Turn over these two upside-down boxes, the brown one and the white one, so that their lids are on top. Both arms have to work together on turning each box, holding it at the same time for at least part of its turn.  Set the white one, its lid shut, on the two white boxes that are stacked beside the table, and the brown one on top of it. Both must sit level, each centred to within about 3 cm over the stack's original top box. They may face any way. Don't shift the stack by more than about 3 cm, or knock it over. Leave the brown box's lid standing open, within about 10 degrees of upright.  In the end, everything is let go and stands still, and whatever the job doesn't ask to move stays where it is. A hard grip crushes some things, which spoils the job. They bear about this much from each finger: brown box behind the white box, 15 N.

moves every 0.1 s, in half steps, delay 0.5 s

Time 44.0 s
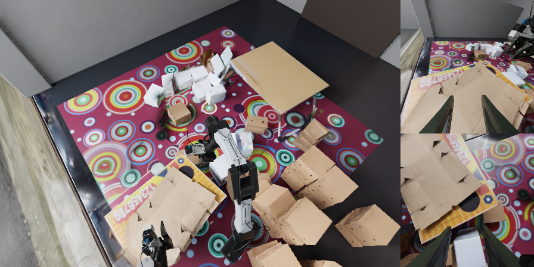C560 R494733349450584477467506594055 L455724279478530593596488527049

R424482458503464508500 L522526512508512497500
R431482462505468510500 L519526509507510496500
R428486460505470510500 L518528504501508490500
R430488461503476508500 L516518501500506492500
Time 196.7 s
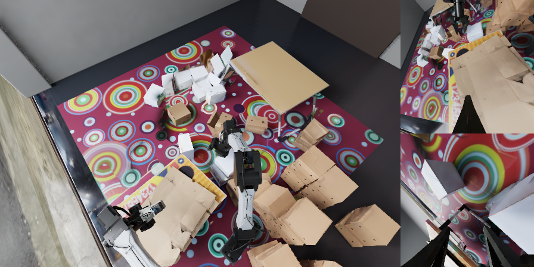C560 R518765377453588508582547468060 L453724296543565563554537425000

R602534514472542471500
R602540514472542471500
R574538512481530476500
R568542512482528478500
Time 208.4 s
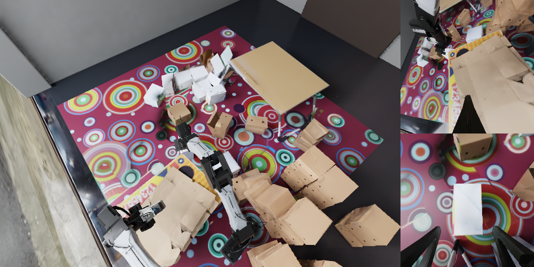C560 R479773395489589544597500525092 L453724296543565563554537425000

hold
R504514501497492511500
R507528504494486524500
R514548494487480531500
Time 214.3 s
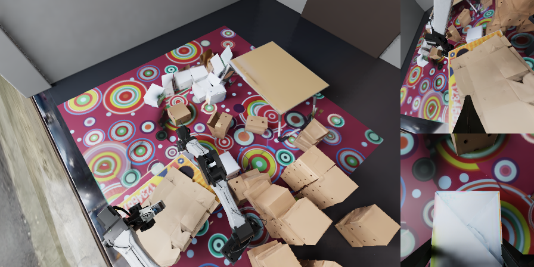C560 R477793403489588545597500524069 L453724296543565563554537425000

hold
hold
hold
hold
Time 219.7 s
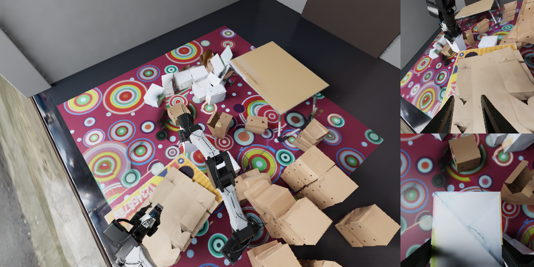C560 R483757400490588546597499523069 L453726294533551579578532446047

R516432477500456503500 L508498488504482479500
R511438471499450501500 L507500487504482479500
R502444463497448503500 L507500487504482479500
R496448458499446504500 L505502489504482479500
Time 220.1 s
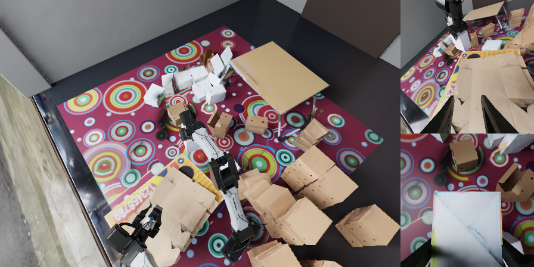C560 R486748397489589545597499525069 L453727294529546584584529455047

R489450454500446506500 L507502490502482477500
R486456448502446504500 L505504489502482477500
R481472438499446504500 L504504490502482477500
R478488436497446503500 L503506489502482480500
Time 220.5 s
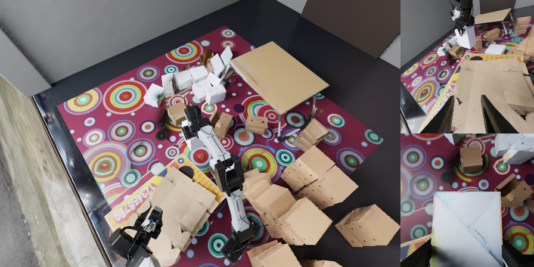C560 R489739394482589542590499543069 L454727293525541588589525463047

R477498434494446503500 L503506489502482480500
R473500433494446503500 L503506489502480480500
R467500430496446504500 L500508489501480479500
R461498428497444506500 L497510489501478479500
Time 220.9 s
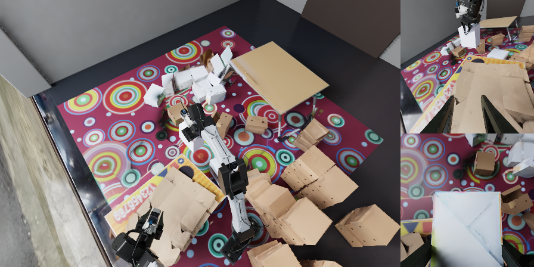C560 R487731388471588537577498563069 L454726292520536591594520471047

R461496425497444506500 L495512490499478480500
R461496425497444506500 L497512489499478480500
R463496426497444506500 L495510490501478482500
R463498426497446506500 L495510490501478482500
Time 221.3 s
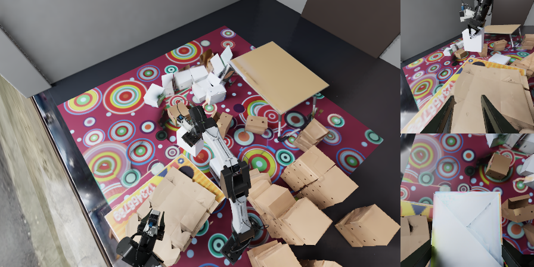C560 R485731380464589529561499579069 L456726291516531594597514478047

R463498426497446506500 L495512490501478482500
R465498426497446506500 L497512492501478482500
R465496426496446507500 L496510493501476482500
R467496427496446507500 L496510493501476482500
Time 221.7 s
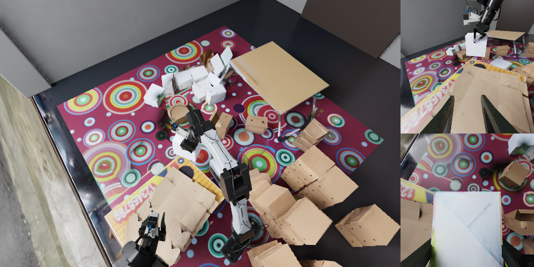C560 R481731371459589518539499592069 L456727290511528595599508486047

R466496429496446507500 L496510493501478482500
R464494430497446509500 L494512492502478483500
R463492432497446509500 L496512493502478483500
R463492435497446509500 L497512492502478483500
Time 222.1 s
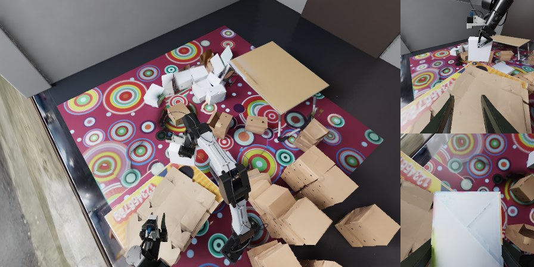C560 R476731362456590507516500599069 L456727288504525597600501495047

R463492437499446510500 L496510493502476483500
R459492442497448511500 L494508492502476486500
R459498442496448510500 L491508495500480489500
R459502442496448510500 L490508496500486492500
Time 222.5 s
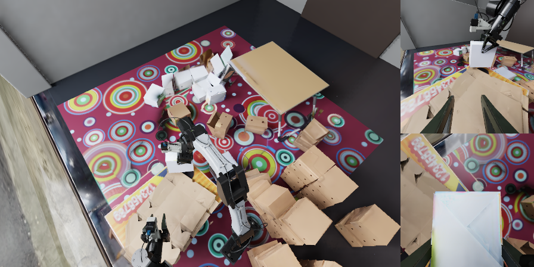C560 R472732352457590495491502600069 L456728287498522598600494504047

R460514443493448507500 L490506496500490497500
R462522442492448506500 L493506496500492497500
R463528443492450506500 L494508497499492499500
R465528447492452506500 L496506499
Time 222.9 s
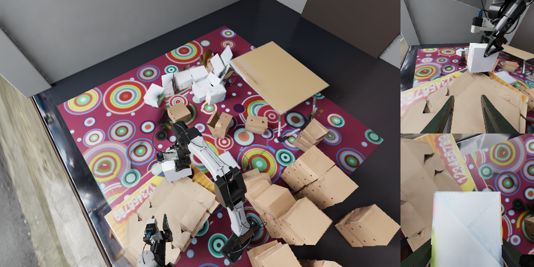C560 R468730342459590485466501594069 L457728287492521598598487511047

R473524461492464506500
R478526474492476506500
R482530478490486505500
R485536481489492503500
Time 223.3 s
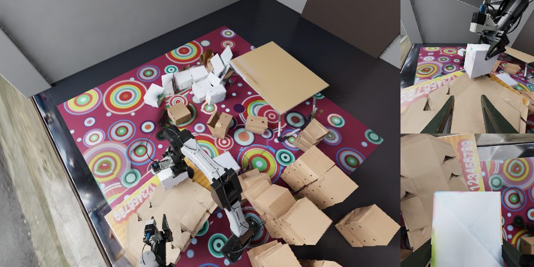C560 R464730333463590475444500583069 L456729286489521597598484515047

R491542480486494500500
R497542480484496499500
R495542482486496500500
R494542483486496500500
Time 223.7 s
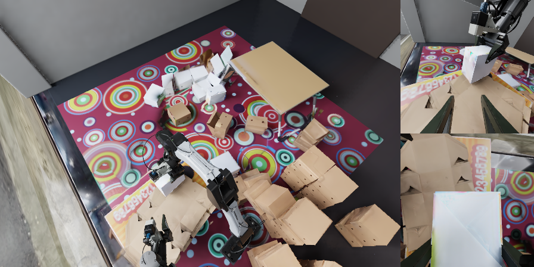C560 R461732328467590470431498572069 L455729286486521597597484517047

R497540483486496500500
R497536483486496500500
R498532482486498500500
R495526482486498500500
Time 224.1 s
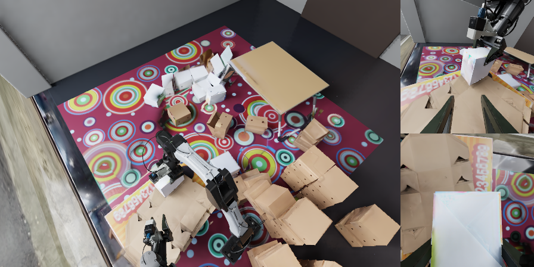C560 R460734328467590470430498571069 L455729286486521597597484517047

R497522483486498500500
R495520485486498500500
R494520483486498500500
R497520486487498499500
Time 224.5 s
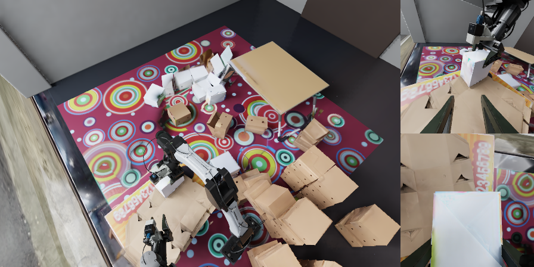C560 R460737328467590470429498571069 L455729286486521597597484517047

R500518489490498499500
R500510492
R501510493
R501508496
